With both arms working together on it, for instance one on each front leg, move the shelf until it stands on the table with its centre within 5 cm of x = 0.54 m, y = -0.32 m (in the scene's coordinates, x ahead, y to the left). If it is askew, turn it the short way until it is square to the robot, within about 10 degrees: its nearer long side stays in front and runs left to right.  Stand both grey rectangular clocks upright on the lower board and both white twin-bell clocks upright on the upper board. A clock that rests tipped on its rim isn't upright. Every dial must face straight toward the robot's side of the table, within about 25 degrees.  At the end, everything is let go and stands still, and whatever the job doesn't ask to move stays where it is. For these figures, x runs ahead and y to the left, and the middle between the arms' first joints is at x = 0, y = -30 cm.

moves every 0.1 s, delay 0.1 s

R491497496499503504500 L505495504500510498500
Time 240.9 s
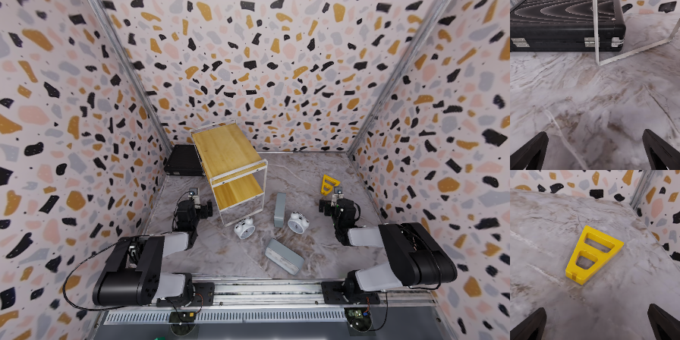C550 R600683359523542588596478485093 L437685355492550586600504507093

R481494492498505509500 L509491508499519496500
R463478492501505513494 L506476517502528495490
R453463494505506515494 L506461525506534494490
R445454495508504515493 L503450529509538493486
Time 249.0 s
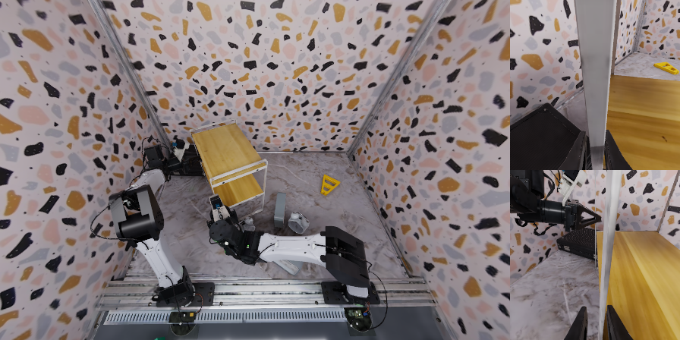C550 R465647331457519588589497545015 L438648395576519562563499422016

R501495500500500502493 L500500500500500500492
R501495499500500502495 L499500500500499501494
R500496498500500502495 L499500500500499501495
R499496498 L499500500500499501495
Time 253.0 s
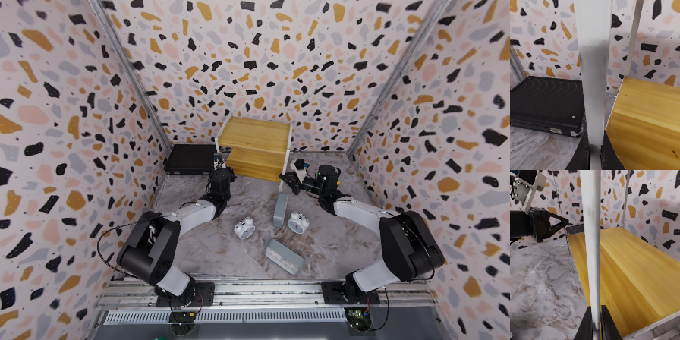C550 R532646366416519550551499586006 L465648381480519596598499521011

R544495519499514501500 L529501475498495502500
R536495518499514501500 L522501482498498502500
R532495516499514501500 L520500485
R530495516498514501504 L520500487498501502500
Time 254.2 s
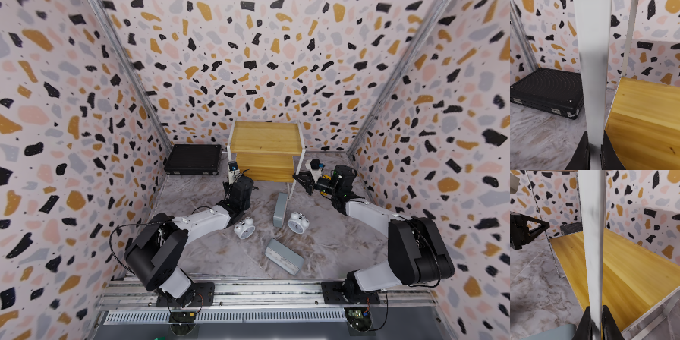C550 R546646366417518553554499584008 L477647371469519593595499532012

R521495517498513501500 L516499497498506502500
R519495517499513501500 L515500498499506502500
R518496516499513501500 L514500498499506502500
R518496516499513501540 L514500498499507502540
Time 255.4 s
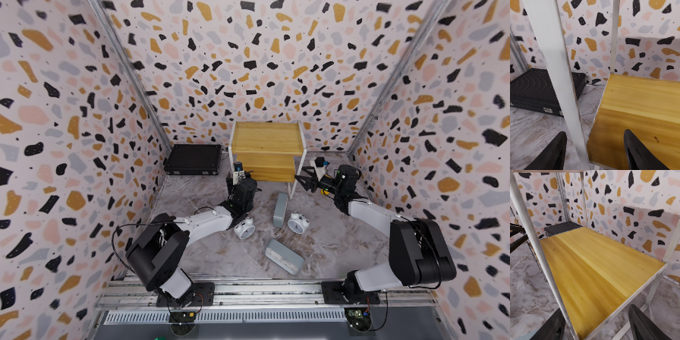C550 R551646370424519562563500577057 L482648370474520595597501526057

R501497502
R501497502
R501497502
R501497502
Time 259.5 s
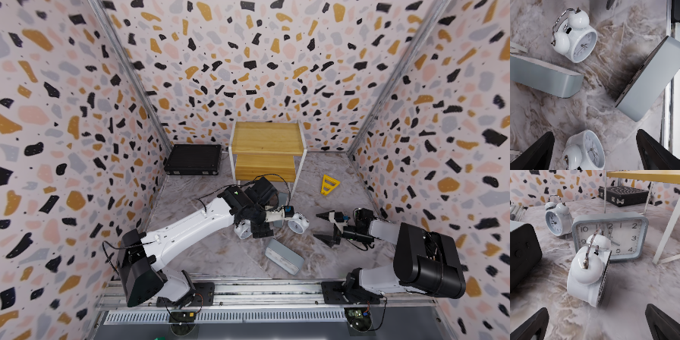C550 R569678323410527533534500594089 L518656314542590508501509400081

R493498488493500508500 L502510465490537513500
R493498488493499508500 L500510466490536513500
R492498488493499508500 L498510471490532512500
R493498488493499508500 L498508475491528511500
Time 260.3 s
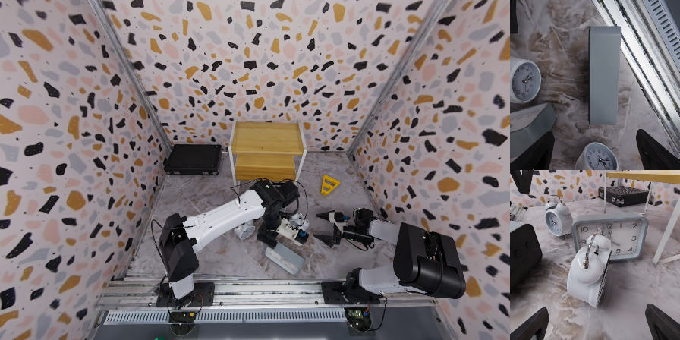C550 R569678323410527533534500594089 L525660304523596483446498416081

R493498488493499508500 L495502492494502504500
R493498489493499508500 L494502492494501504500
R493498489493500508500 L495502492494501504500
R493498489492500508500 L495502492494500504500
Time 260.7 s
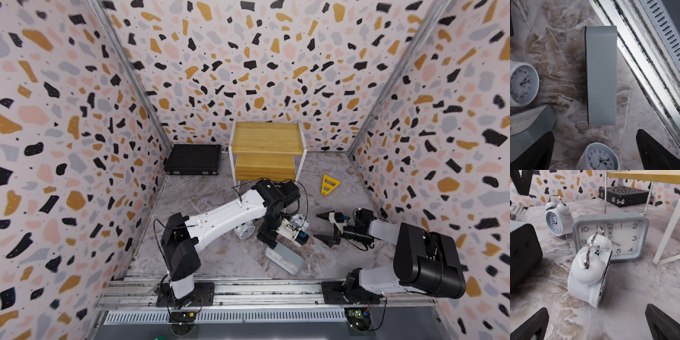C550 R569678323410527533534500594089 L525660304523596482445498417081

R493498489493500508500 L495502492494500504500
R493498488493499508500 L495502492494500504500
R493498488493499508500 L495502492494500503500
R492498488493499508500 L495502493494500503500
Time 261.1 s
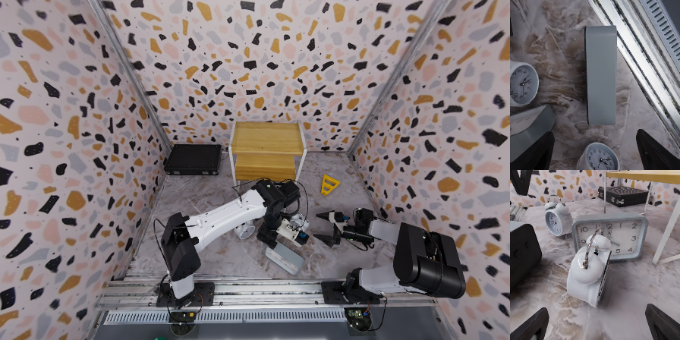C550 R569678323410527533534500594089 L525660304523596482445498417081

R493498488492499508500 L495502493494500503500
R493498489492500508500 L495502493495500504500
R493498489492500508500 L495502493495500504500
R493498489493499508500 L495502493495500504500
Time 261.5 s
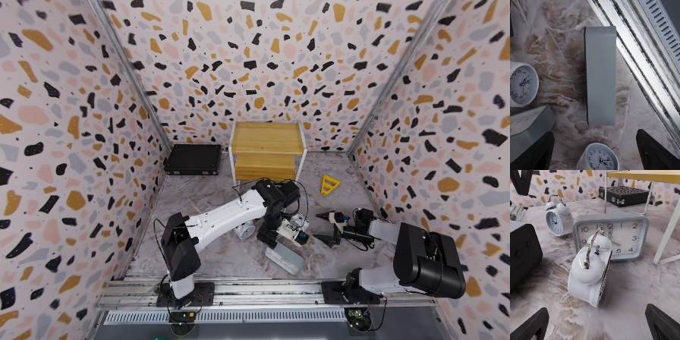C550 R569678323410527533534501594089 L525660304523596482445498417081

R493498489493499508500 L495502493495500504500
R493498489493500508500 L495502493495500504500
R493498489493500508500 L496502494495500503500
R493498489493500508500 L497501495496500502500
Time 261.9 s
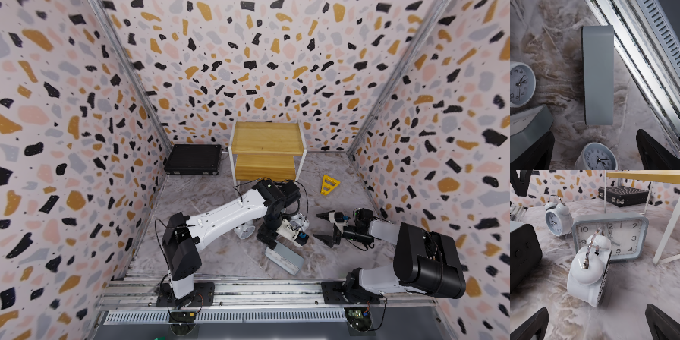C550 R569678323410527533535500594089 L524660303521596480445494417081

R493498488493499508500 L498500497
R493498488493499508500 L499499498
R493498488493499508500
R493498488493499508500
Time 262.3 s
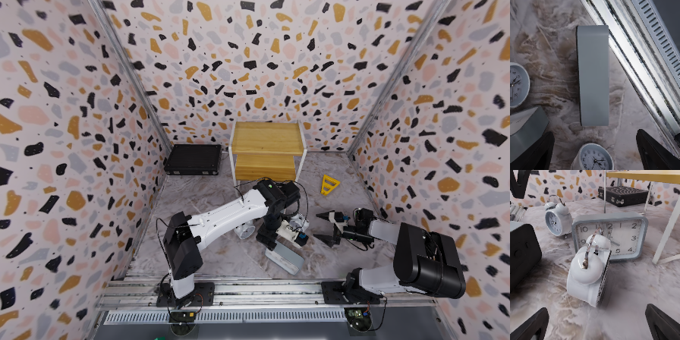C550 R569678323410527533534500594089 L524660302520596478445493417081

R493498488493499508500
R493498488492499508500
R493498488492499508500
R493498489492500508500
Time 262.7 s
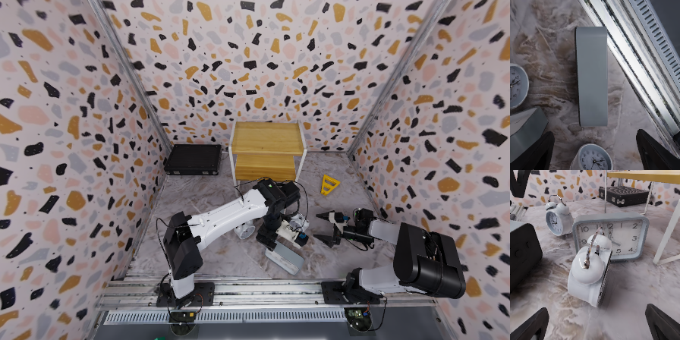C550 R569678323409527533534500594089 L524660302520595478445492417081

R493498489493500508500
R493498490493500508500
R493498489493499508500
R493498488493499508500
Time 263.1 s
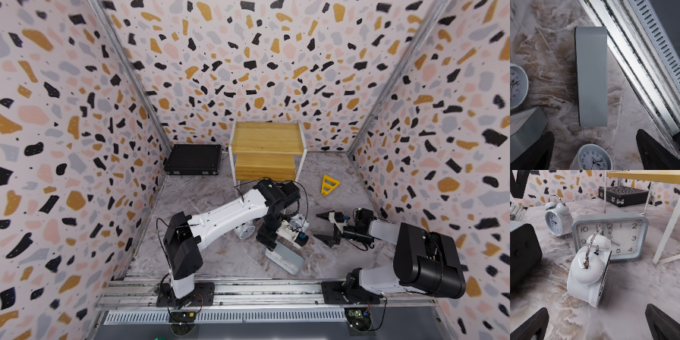C550 R569678323410527533534500594089 L524660302520595478445492417081

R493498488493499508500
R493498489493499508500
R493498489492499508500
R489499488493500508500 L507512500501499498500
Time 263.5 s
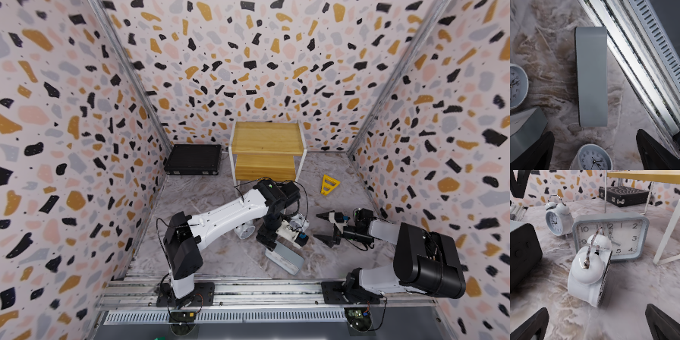C550 R569678323410527533534500594089 L524660302520595478445492417081

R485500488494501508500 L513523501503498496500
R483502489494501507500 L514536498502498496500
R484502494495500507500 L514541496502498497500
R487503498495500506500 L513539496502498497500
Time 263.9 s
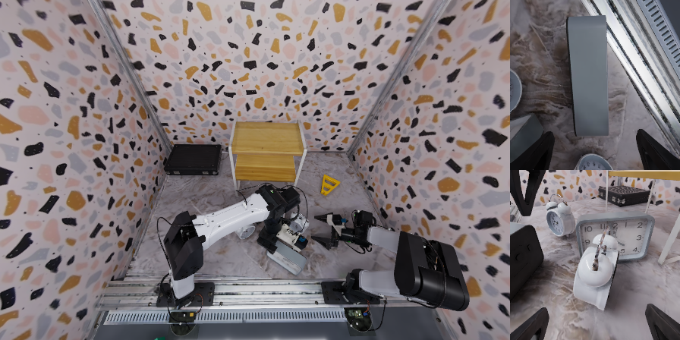C550 R566679322410527534536501593089 L525668301520595477445492417081

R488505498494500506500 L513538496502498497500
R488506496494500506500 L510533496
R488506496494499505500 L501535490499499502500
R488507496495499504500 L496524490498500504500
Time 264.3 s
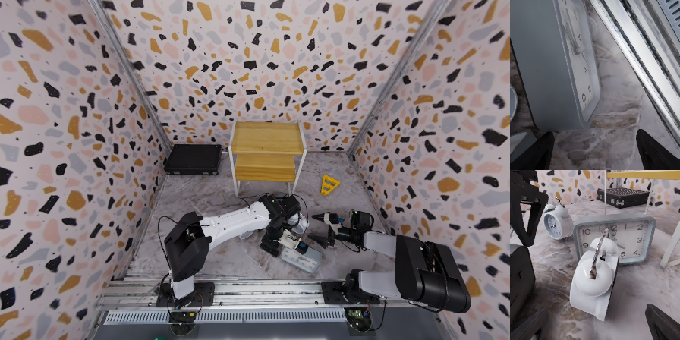C550 R563680323410525535537502593089 L528678299522595479445495417081

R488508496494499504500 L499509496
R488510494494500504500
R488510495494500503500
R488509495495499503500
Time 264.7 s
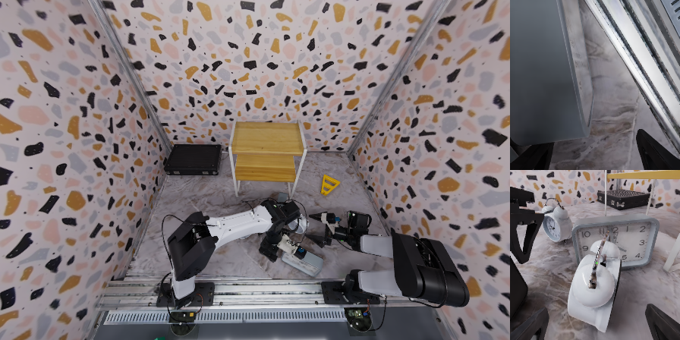C550 R561681324409524535537502593089 L527681297519595477444491418081

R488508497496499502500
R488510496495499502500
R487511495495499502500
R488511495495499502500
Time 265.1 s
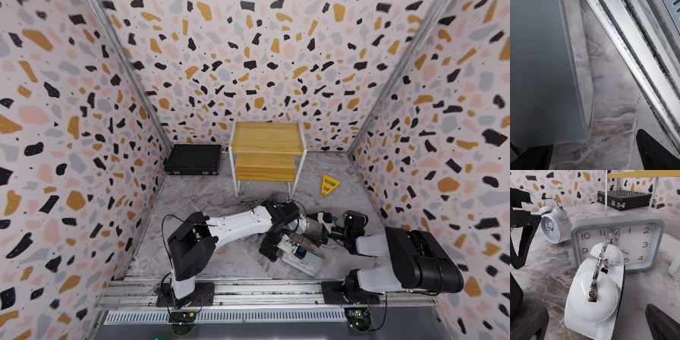C550 R558682325409523535536502593089 L527682297519595477445491417081

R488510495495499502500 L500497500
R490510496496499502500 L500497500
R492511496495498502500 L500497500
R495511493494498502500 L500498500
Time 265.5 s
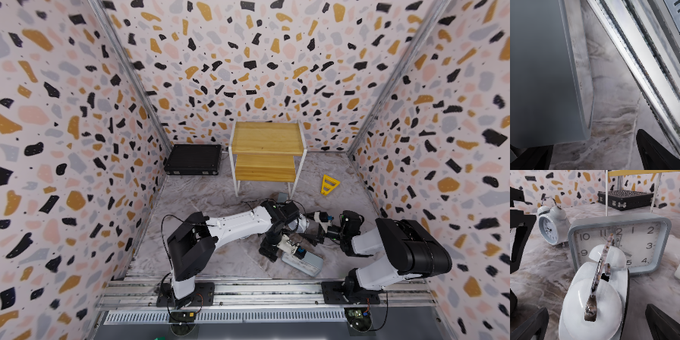C550 R555684326409522535536504593089 L527682297520595478445492417081

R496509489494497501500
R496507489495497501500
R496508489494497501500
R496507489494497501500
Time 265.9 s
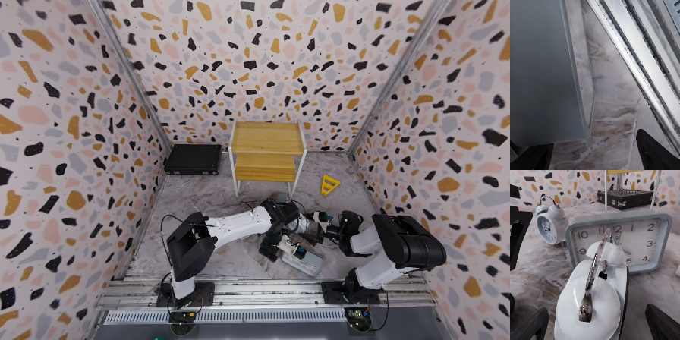C550 R555684326409522535536504593089 L527682297520595478445492417081

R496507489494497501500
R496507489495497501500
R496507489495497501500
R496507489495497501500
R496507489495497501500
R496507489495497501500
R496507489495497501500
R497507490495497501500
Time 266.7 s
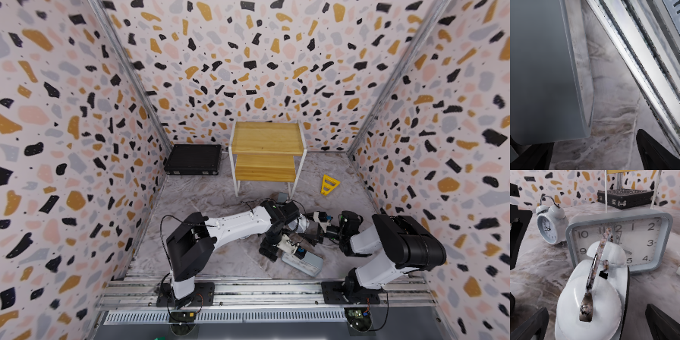C550 R555684326409522534536505593089 L527682297520595478445492417081

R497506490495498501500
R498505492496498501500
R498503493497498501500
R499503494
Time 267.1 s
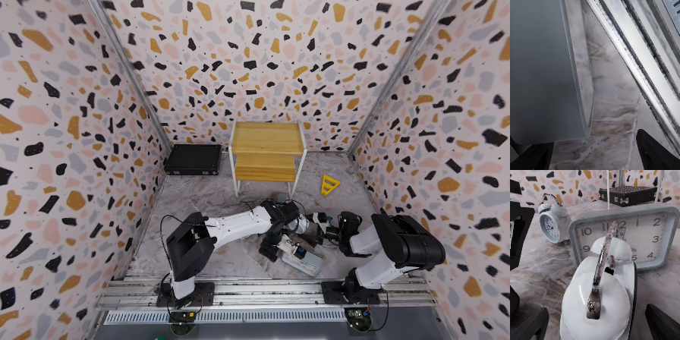C550 R554685325408523533535508593089 L527682297520595478445492417081

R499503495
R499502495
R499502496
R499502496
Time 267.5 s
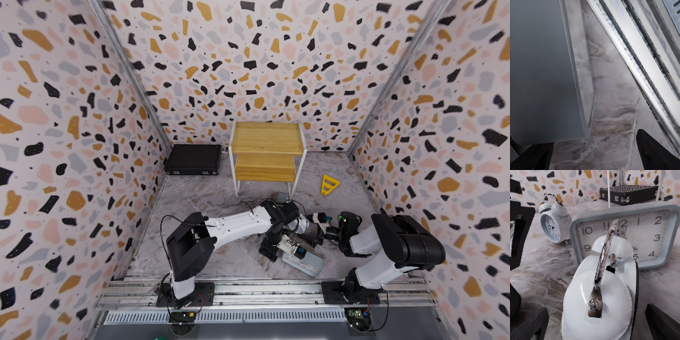C550 R554685325408523532535509593089 L527682297520595478445492417081

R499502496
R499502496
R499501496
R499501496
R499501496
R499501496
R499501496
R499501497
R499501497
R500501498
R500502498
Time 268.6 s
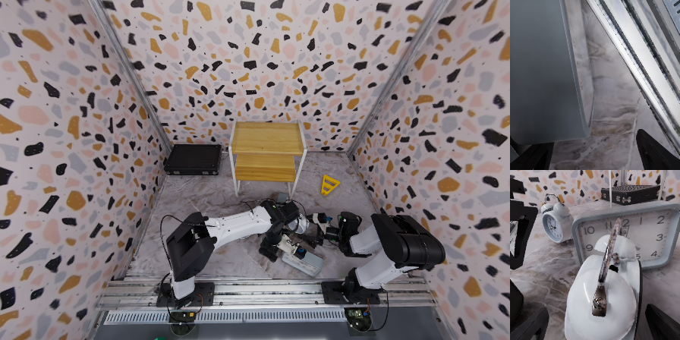C550 R554685324408523532534509594089 L527682297520595478445492417081

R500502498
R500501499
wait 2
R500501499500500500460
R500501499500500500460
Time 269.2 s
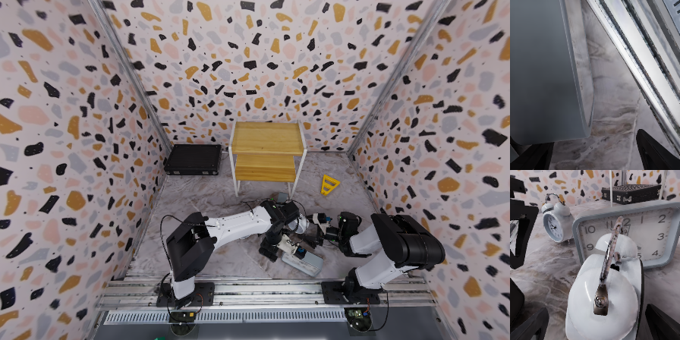C550 R554686324408523531534509594070 L527682297520595478445492417081

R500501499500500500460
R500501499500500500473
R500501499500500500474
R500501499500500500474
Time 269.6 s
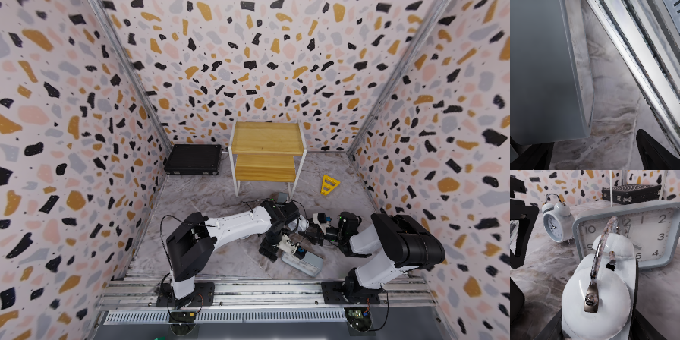C550 R554686324408523531534509594052 L527682297520595478445492417081

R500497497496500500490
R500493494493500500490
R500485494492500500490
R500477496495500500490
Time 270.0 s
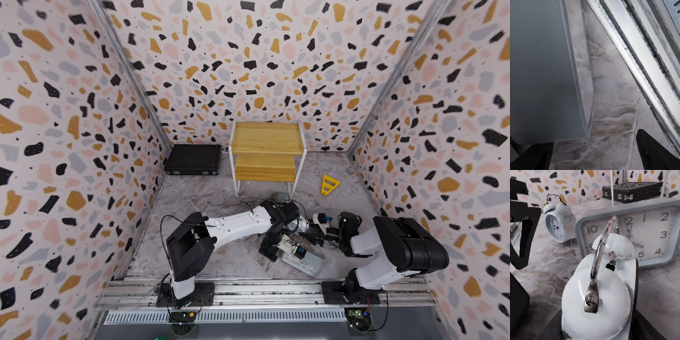C550 R554685323408524530534513593052 L527682297520595478445492417081

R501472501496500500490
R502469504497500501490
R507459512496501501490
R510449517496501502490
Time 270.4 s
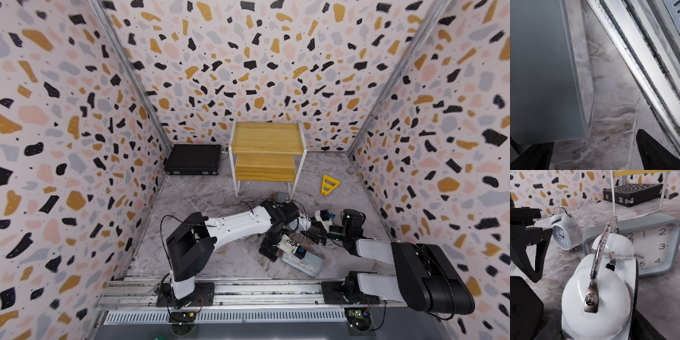C550 R554677322408525530534516593052 L527682297520595478445492417081

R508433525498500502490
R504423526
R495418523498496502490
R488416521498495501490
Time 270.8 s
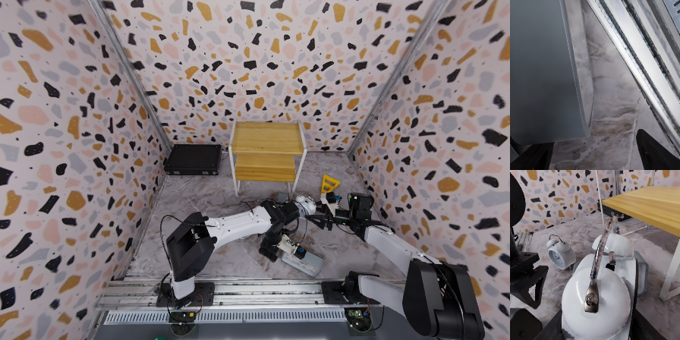C550 R556658332408525531536515592052 L527682297520595478445492417081

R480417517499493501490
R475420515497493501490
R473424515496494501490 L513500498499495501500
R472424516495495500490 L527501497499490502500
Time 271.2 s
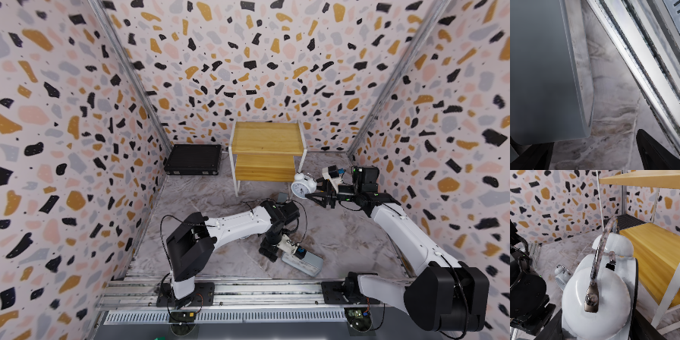C550 R550632340406524524528512595052 L527682297520595478445492417081

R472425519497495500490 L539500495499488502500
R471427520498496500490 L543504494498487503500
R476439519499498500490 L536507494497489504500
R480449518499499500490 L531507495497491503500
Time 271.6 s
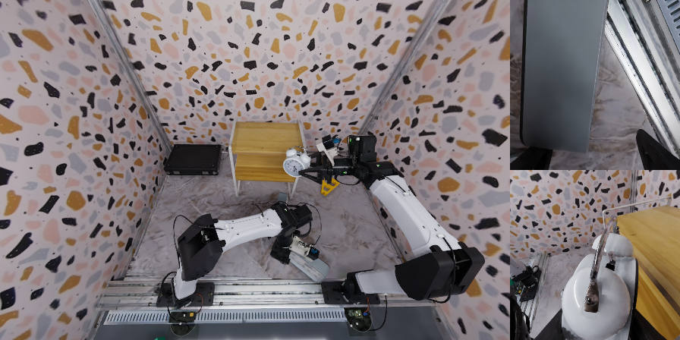C550 R540609348404523517520512597052 L538680296522595481452493413081

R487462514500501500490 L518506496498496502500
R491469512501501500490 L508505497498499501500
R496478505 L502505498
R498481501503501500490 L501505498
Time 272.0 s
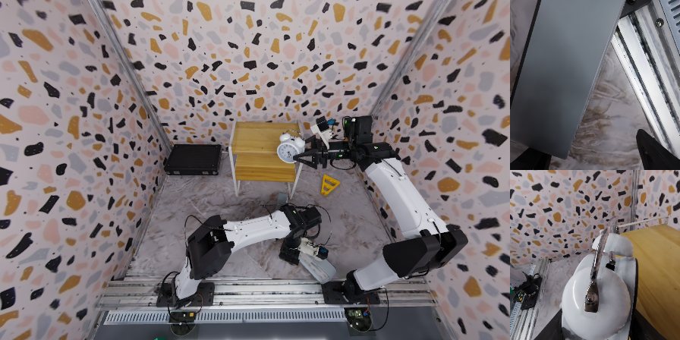C550 R535599354404524515518512598052 L544680295524595482456494410081

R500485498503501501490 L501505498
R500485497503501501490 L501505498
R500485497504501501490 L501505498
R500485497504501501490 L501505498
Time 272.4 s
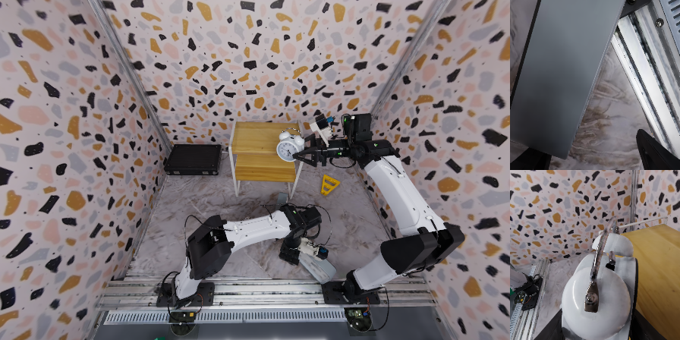C550 R534599355404524515518513597052 L544680295524595482456494410081

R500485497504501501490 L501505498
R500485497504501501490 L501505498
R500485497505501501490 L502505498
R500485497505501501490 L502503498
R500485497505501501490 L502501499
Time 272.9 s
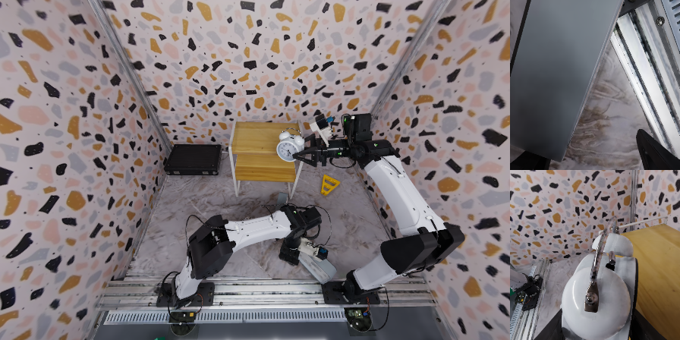C550 R534599355404524515518514597052 L543681295522596481456493411081

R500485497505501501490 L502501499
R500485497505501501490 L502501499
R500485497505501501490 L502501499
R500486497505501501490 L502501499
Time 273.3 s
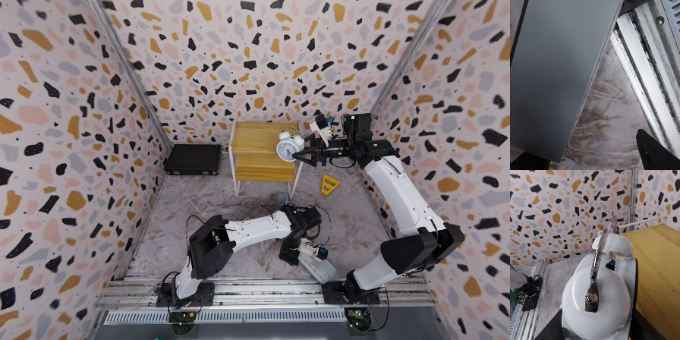C550 R534599355404524515519514597052 L543681295522596481456492411081

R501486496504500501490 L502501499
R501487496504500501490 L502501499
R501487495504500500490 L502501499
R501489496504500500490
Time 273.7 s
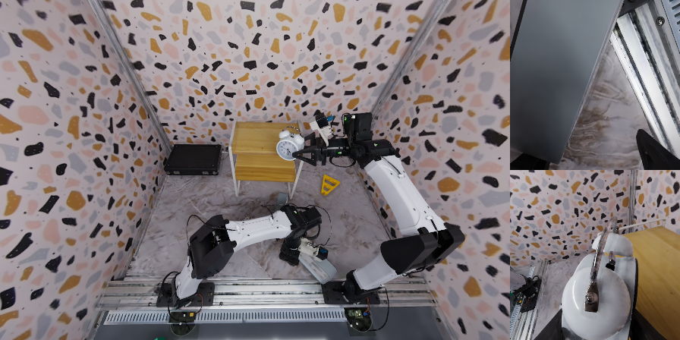C550 R534598355404524516519513597052 L544681295522596481456492411081

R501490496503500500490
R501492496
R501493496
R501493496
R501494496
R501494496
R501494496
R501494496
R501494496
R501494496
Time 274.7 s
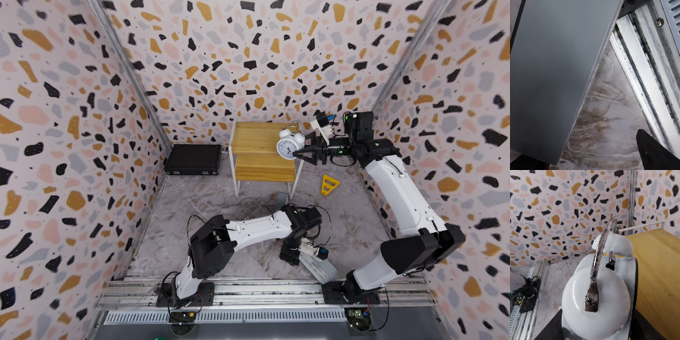C550 R534597355404523516519512597052 L544681295522595480456492411081

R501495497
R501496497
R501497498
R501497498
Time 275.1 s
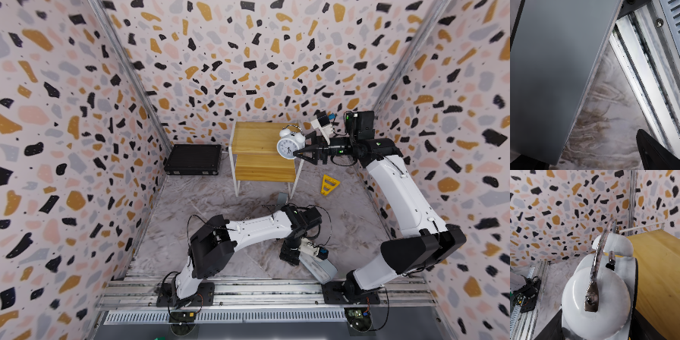C550 R534596354404523516519512597052 L544681295522595480456492411081

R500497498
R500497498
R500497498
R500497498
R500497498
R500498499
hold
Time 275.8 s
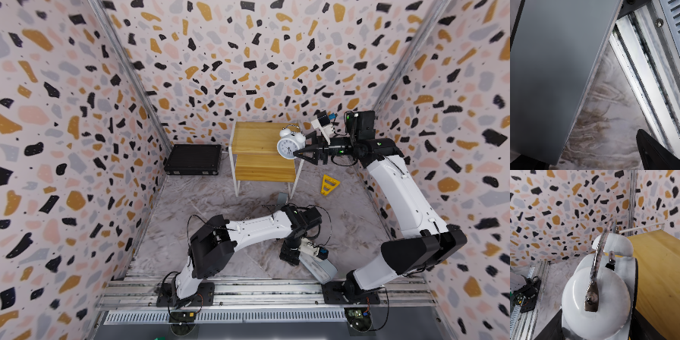C550 R534595354404523516519511597052 L544681295522595480456492411081

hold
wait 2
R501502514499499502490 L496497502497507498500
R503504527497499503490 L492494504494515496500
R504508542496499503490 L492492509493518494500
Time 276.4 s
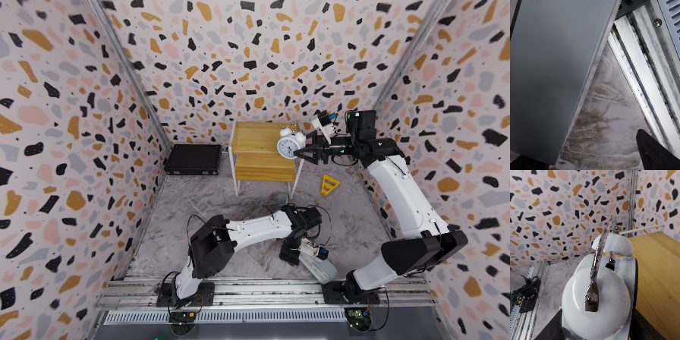C550 R534594354404523516519510598052 L544681295522595478453491412081

R504517553492499503490 L492491513493519493500
R506520554493500503490 L494491515494518493500
R505518549495500502490 L494492515494518493500
R504518532497500502490 L498495515495517494500
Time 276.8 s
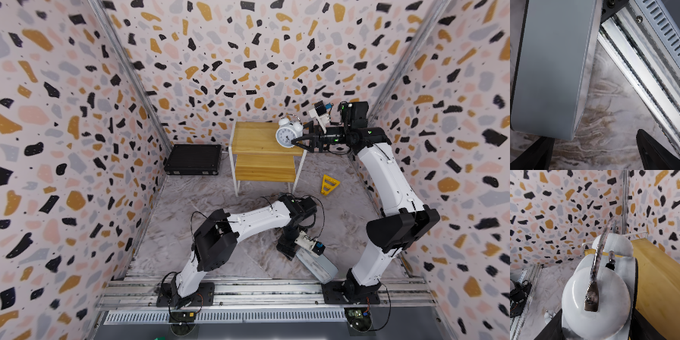C550 R534595369404521517519510598052 L544679299525591468439489421081

R504519520499500501490 L501497513495516494500
R504525511497500501490 L508500509496514495500
R504527510496500501490 L513502505497512495500
R504518507496500501490 L518507497499507497500
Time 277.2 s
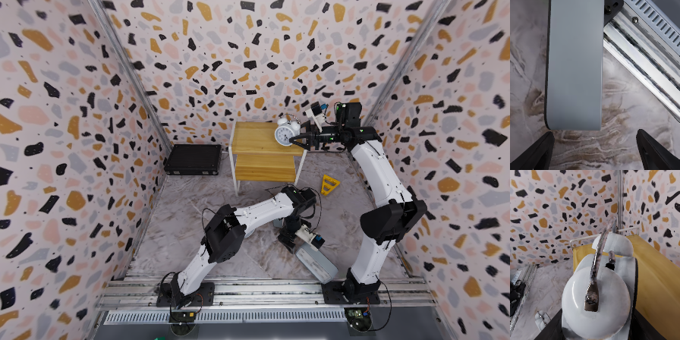C550 R534602375404521517519511598052 L549678303527587460427491432081

R505509504497500501490 L522512490500503498500
R504507503495500501490 L517512483
R504506503495500501490 L516511481501500500500
R504506503495500501490 L508504490501500501500
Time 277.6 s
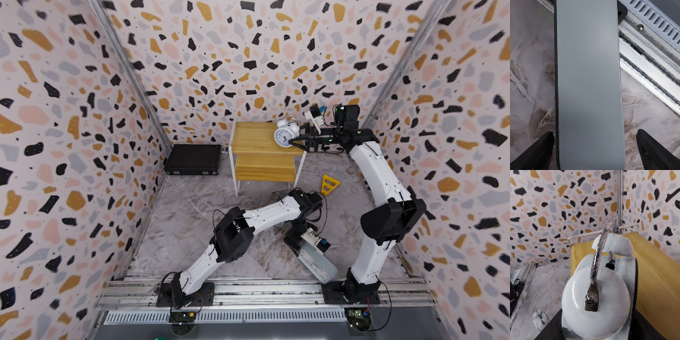C550 R534602376404521517519510598052 L555681298527587458424493436081

R504506503495500501490 L499501499
R504507503495500501490 L496501504
R504507503496500501490 L495501505
R504506503496500501490 L495501505
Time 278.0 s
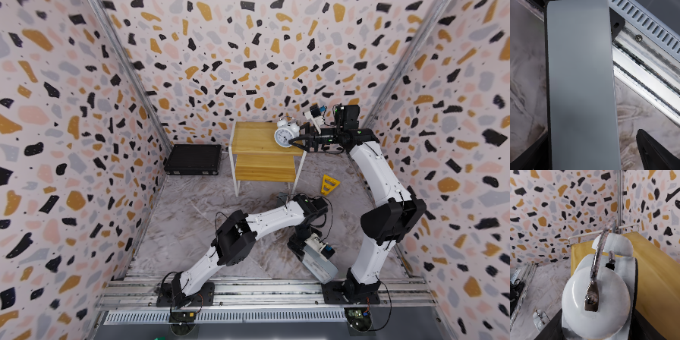C550 R534602376404521517519510598052 L556682296527587458423493437081

R504506503496500501490 L495501505
R504506503496500501490 L495501505
R503506503496500501490 L495501505
R503506502496500501490 L495501505
R503506502496500501490 L495501505
R502506502496499501490 L496501503
R502506502497499501490 L497501501
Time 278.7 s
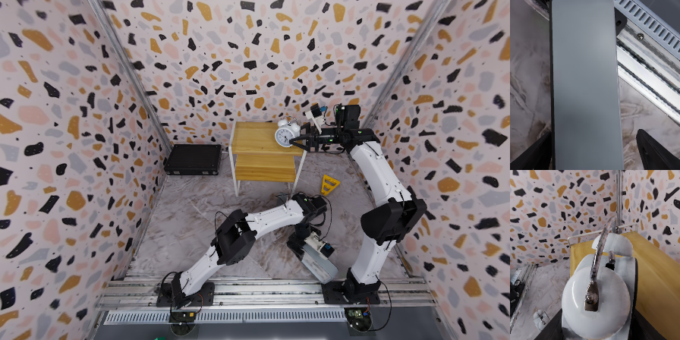C550 R535602376404520517520511597052 L556682297527587458424492435081

R502507502497500500490 L497501500
R501506503 L497501500
R501506503 L497501500
R501506503 L498501500
R501506503 L498500500
R501506503 L498500500
R502506503
R501506503
R501506503
R501506503
R501506503
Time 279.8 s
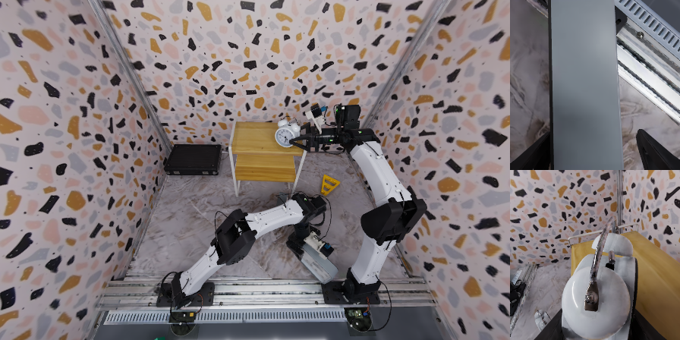C550 R535602376404520517519511597052 L555682297526587458424491435081

R501506503
R501506503
R501506503
R501506503
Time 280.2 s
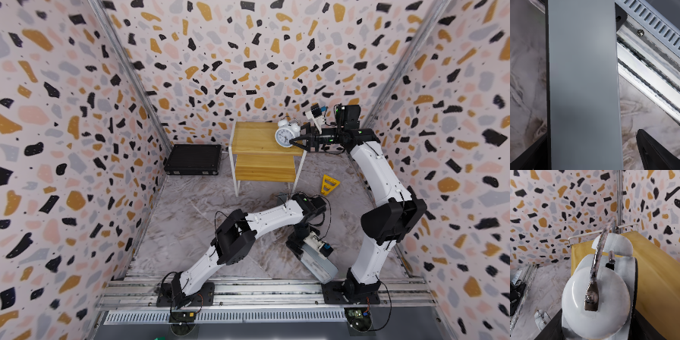C550 R535602376404520517519512597052 L555682298525587458424491435081

R501506503
R501506502
R500506502
R500506502
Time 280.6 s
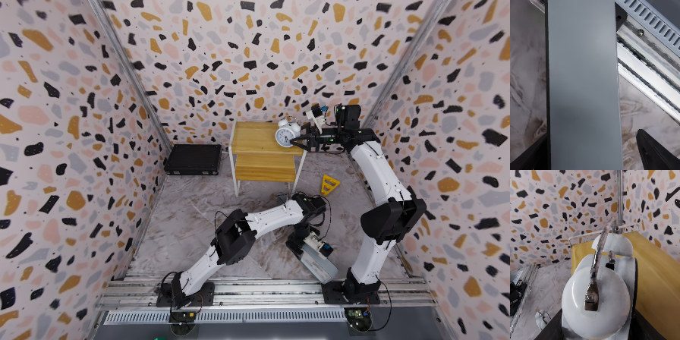C550 R535601376403520516519512597052 L555682298525587458424491435081

R500506502498500500520 L500498500500500499460
R500506502498500500521 L500498500500500499460
R500506502498500500517 L501498500500501499462
R500507503 L502496500501501499483
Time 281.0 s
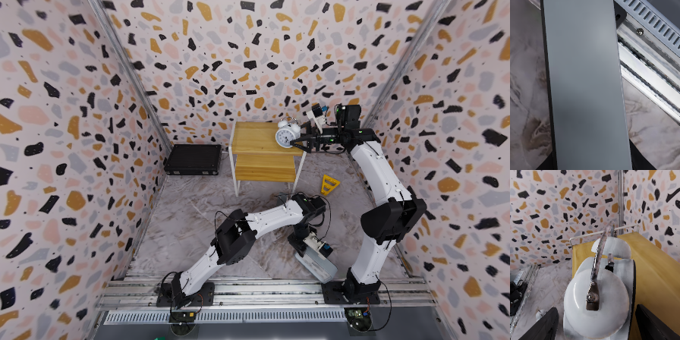C550 R535601375403519516518512598071 L555683297525587458424491435043

R499507503 L502496500501501499483
R499507503 L502496501501500499483
R499507503 L501496501
R500502507499509499500 L498486505501494498490
R500496512501516498500 L494476508502488497490
R501496511501522498500 L488473509503483496490
